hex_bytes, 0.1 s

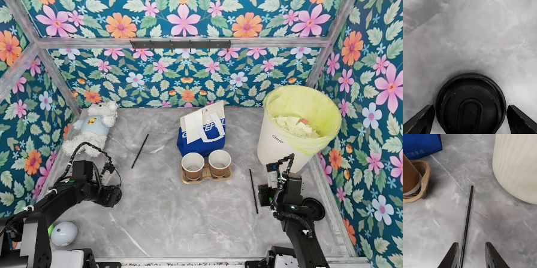R 240 809 383, -17 70 69, 98 7 17, 31. L -367 870 385, 12 92 38, 95 0 -32, 86. Camera 895, 0 78 62, 100 0 0

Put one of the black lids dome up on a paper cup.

7E38757D17D37A8826AB3800800800800800800111
